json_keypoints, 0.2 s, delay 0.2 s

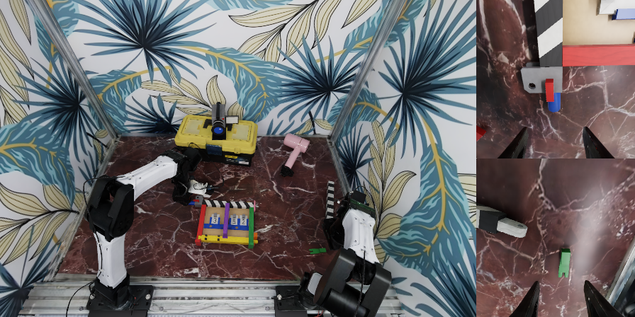R 164 -402 80, 1 -2 -100, -99 -12 -1, 42. L 344 131 64, 0 2 -100, -100 7 0, 54. Camera -109 -63 898, 62 -1 -79, 0 -100 2
{"right": {"points": [163.1, -400.0, 199.9, 195.4, -398.4, 80.2, 133.5, -405.9, 79.6]}, "left": {"points": [343.7, 128.7, 184.4, 306.9, 133.1, 64.4, 380.8, 128.1, 64.4]}}

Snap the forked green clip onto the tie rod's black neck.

{"right": {"points": [155.5, -400.8, 176.7, 186.8, -398.1, 56.7, 123.9, -403.0, 56.7]}, "left": {"points": [344.6, 127.4, 183.2, 307.8, 129.6, 63.1, 381.6, 125.9, 63.2]}}
